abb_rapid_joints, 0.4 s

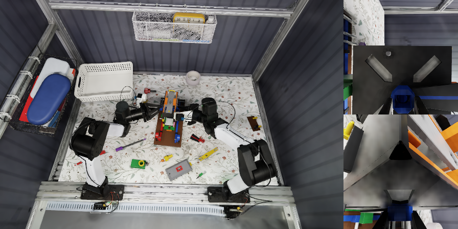R joints 20 92 50 13 -33 -68, 382 -63 156, 50 77 -41, 70 -8 71, 27. L joints -16 112 46 62 55 -86, 390 49 153, 33 -95 -1, 0 -1 100, 26. Camera -100 -15 981, 48 -1 -88, 2 -100 2
T_ROB_R: MoveAbsJ [20.0,92.2,50.5,12.6,-32.9,-68.4], vmax, fine, tool0;
T_ROB_R: g_MoveTo 26.7;
T_ROB_L: MoveAbsJ [-16.3,111.9,46.2,62.2,55.4,-86.5], vmax, fine, tool0;
T_ROB_L: g_MoveTo 26.0;

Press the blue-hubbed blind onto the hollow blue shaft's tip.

T_ROB_R: g_MoveTo 0.0;
T_ROB_L: MoveAbsJ [-17.0,112.5,46.8,62.8,55.1,-86.9], vmax, fine, tool0;
T_ROB_L: g_MoveTo 0.0;
